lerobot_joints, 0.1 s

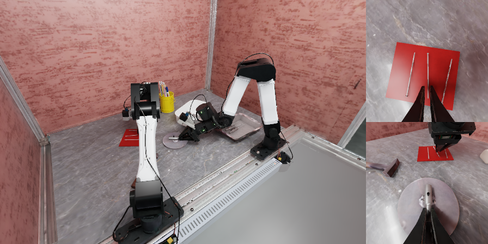R joints 42 110 32 46 -11 -5, 291 1 24, 49 69 -53, 81 -58 -1, 11. L joints -27 145 125 -74 -29 -95, 454 157 30, 16 46 -87, 92 -39 -3, 13. Camera -270 375 561, 69 -47 -55, -57 -82 0
{"right_j1.pos": 41.7, "right_j2.pos": 109.8, "right_j3.pos": 31.8, "right_j4.pos": 45.9, "right_j5.pos": -11.1, "right_j6.pos": -4.8, "right_grip.pos": 12, "left_j1.pos": -26.9, "left_j2.pos": 145.1, "left_j3.pos": 125.0, "left_j4.pos": -73.5, "left_j5.pos": -28.9, "left_j6.pos": -94.8, "left_grip.pos": 14}

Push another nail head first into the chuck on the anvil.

{"right_j1.pos": 41.7, "right_j2.pos": 109.8, "right_j3.pos": 31.8, "right_j4.pos": 45.9, "right_j5.pos": -11.1, "right_j6.pos": -4.8, "right_grip.pos": 0, "left_j1.pos": -25.9, "left_j2.pos": 143.1, "left_j3.pos": 121.8, "left_j4.pos": -69.6, "left_j5.pos": -30.1, "left_j6.pos": -92.6, "left_grip.pos": 14}
